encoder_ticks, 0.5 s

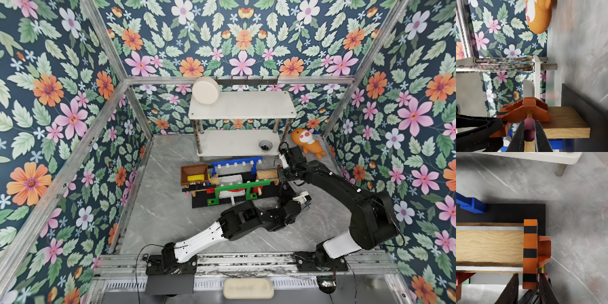R joints 19 88 61 -34 4 11, 359 -196 125, 47 8 -88, 14 -99 -2, 21. L joints -71 155 101 54 -63 91, 338 -216 79, 99 -14 -1, 0 3 -100, 12. Camera -125 84 908, 63 -1 -78, -2 -100 0
2270,3047,2745,1657,2093,2169,21,1245,3810,3195,2660,1333,3082,12

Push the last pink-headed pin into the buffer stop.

2275,3030,2754,1615,2107,2170,21,1245,3811,3196,2660,1332,3082,0
